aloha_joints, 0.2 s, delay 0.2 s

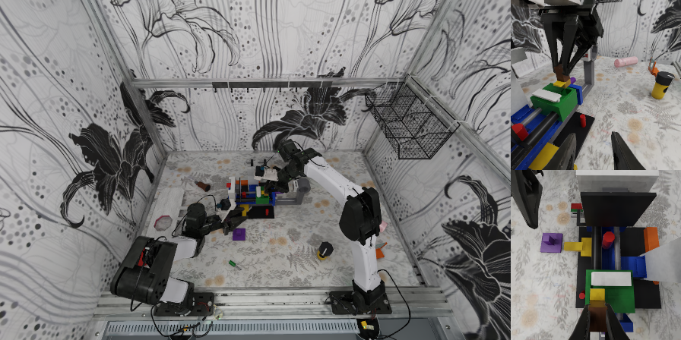R joints 29 122 113 -62 -33 -56, 377 8 168, -1 61 -79, 100 2 0, 16. L joints -13 83 18 51 54 10, 275 107 150, 38 -91 -15, -92 -38 -1, 33. Camera -129 58 895, 64 0 -77, -1 -100 -1
[-0.226, 1.442, 0.312, 0.884, 0.945, 0.177, 0.35, 0.506, 2.131, 1.975, -1.077, -0.570, -0.972, 0.17]

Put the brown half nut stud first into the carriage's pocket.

[-0.226, 1.442, 0.312, 0.884, 0.945, 0.177, 0.36, 0.512, 2.144, 1.969, -1.070, -0.566, -0.992, 0.00]
